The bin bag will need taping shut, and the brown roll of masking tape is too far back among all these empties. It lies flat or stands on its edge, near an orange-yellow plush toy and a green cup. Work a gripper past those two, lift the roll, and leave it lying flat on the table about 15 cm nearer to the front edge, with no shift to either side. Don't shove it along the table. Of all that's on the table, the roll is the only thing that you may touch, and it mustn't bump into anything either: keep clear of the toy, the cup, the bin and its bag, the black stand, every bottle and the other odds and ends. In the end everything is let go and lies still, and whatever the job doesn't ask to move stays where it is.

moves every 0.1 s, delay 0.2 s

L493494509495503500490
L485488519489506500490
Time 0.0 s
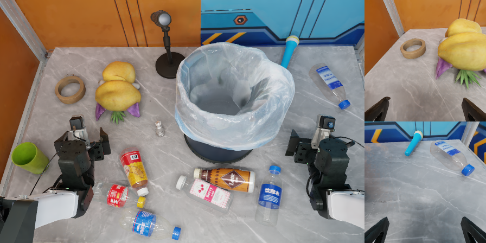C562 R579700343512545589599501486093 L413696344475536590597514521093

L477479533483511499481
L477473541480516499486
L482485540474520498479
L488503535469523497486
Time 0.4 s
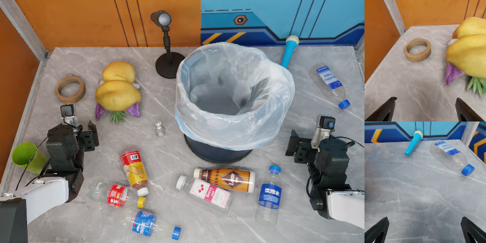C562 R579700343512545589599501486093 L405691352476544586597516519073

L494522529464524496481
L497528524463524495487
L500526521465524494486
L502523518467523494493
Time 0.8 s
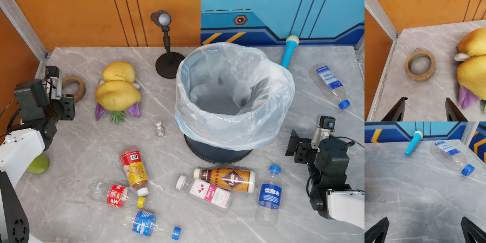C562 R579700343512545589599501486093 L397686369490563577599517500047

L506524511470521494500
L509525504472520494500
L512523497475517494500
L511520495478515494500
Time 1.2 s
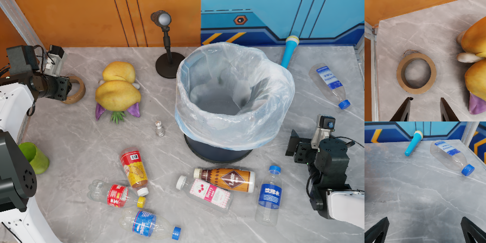C562 R579700343512545589599501486093 L394691382504582558597511477037

L512518494483510494500
L512517496488507495500
L512513492491504496500
L509507493494503496500
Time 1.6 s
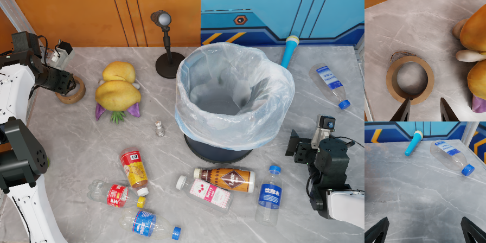C562 R579700343512545589599501486093 L394696386512590542594504465037

L508501494497502497500
L507498497499502497500
L507499497499502497500
L507499497499502497500
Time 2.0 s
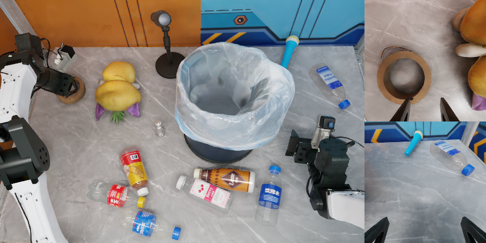C562 R579700343512545589599501486093 L395699385514592538593501464037

L506499497499502498500
L505499498
L504498499
L502498500
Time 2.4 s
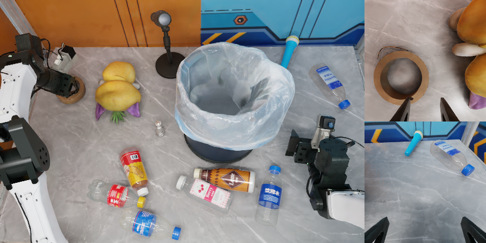C562 R579700343512545589599501486093 L396699384516592537593499463037

L501498501
L500498501
L499498501
L499498501
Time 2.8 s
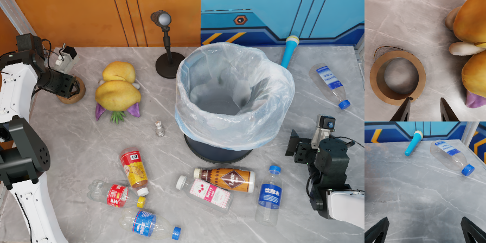C562 R579700343512545589599501486093 L397699384517592536593498462037

L499498501
L499498501
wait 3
L500509507502500499500
L500517511503500499500
L500523514504500498500
L501527512503500498500
L502531508
L503529507
L503526507
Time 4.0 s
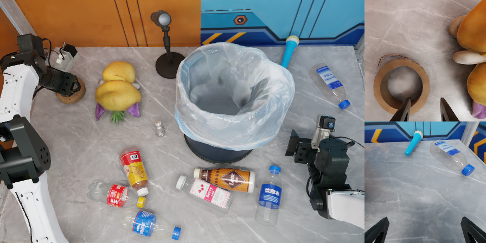C562 R579700343512545588599501486093 L396701387517590541592500462037

L504524505
L504521504
L503519504
L503520504
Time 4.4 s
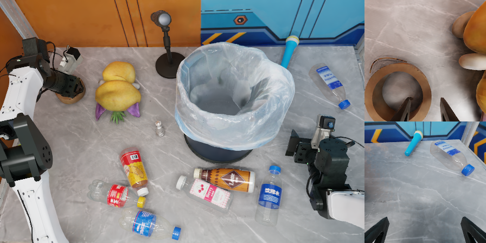C562 R579700343512545588599501486093 L397705389517590541592500461037

L503522504
L503519503
L502514503
L501511502
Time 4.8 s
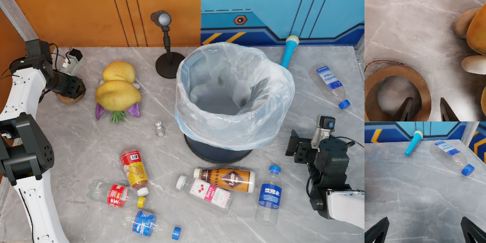C562 R579700343512545588599501486093 L398708390518590540592500461037

L500510502
L500510501
L500511501
L501510501
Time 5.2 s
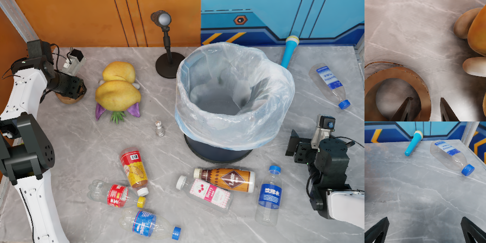C562 R579700343512545588599501486093 L398709390518590541592500461037

L501507500
L501504499
L501502499
L501502498
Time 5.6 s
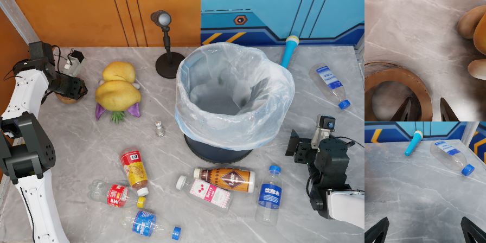C562 R579700343512545588599501486093 L398711391518590541592499462037

L501502498
L501501498
hold
hold
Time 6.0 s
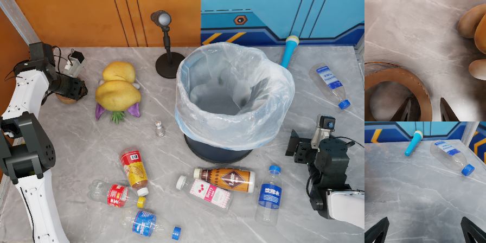C562 R579700343512545588599501486093 L398712391518590540593498462037

L500499499500500500463
L500499499500500500463
L500499499500500500484
L499499499500500500485
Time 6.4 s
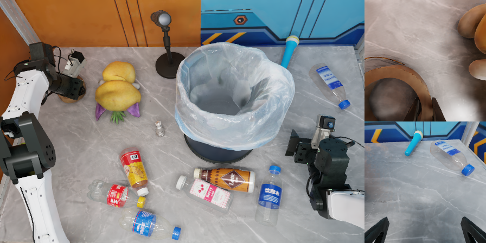C562 R579700343512545588599501486093 L398712391518590540593498462016

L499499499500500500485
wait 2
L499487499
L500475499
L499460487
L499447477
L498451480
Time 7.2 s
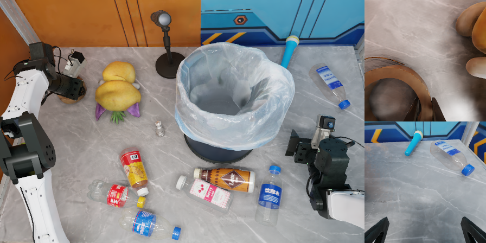C562 R579700343512545588599501486093 L398711390519590539592497462016

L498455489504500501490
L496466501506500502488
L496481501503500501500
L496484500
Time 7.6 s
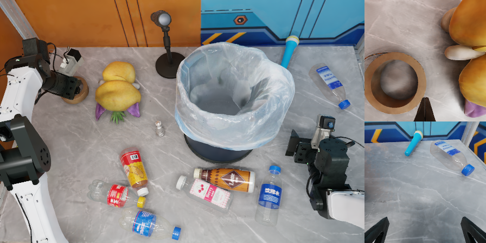C562 R579700343512545588599501486093 L400703384519591537592496462000

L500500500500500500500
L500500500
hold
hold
